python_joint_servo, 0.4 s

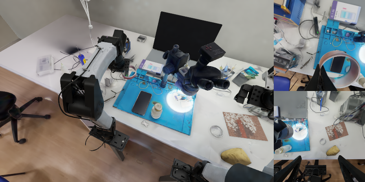R joints -13 77 98 -85 -6 -11, 272 -275 314, 45 0 -89, -2 -100 -1, 95. L joints 13 80 75 -64 0 -3, 304 298 202, 35 9 -93, 27 -96 1, 5. Camera -127 16 719, 53 23 -81, 42 -91 1
right.servo_j([-0.229, 1.345, 1.704, -1.479, -0.105, -0.189])
right.gripper.move(0.095)
left.servo_j([0.226, 1.397, 1.303, -1.110, -0.004, -0.054])
left.gripper.move(0.005)

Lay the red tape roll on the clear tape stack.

left.servo_j([0.405, 1.280, 1.237, -1.150, 0.000, -0.036])
left.gripper.move(0.000)
